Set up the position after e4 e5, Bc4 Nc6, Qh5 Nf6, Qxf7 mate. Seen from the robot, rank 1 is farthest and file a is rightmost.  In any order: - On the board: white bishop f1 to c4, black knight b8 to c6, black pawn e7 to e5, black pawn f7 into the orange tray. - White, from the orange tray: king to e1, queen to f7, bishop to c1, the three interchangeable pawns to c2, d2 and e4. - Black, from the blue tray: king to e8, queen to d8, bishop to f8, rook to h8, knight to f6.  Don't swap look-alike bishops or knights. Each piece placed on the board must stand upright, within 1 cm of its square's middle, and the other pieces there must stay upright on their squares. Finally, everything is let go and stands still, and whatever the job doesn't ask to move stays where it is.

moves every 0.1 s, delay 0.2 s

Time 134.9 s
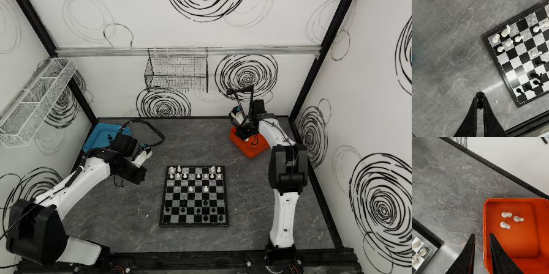C550 R538696420468581549583498556023 L432695358516595526588498453010

R524507521499509501500 L518502473502503500500
R525510518498509501500 L516503475503501500500
R526511519498510501500 L517507473502501500500
R529511527500511501500 L522510466502503500500
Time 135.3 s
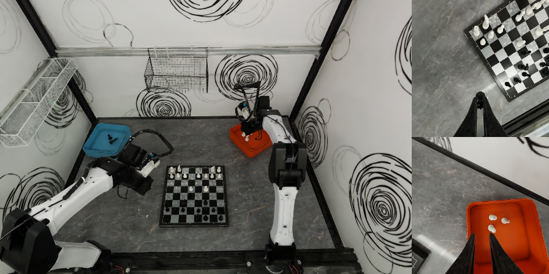C550 R546697428471580552587499549023 L439696349518595525584498446010

R524511519499509500500 L517506475503502500500
R523514514498508500500 L515507478503501499500
R519515513498507500500 L517510477503501499500
R519515515499507500500 L519514473503501500500
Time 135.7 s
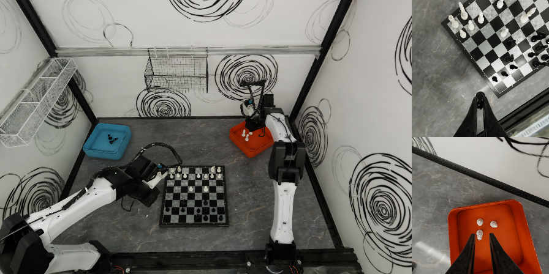C550 R553700436475580555591500542023 L447699339519596522580498440010

R516514512499506500500 L515510478503501499500
R513515506499506500500 L510510486504499499500
R510512503499505500500 L508510490504498498500
R508510504500504500500 L507511490504498499500
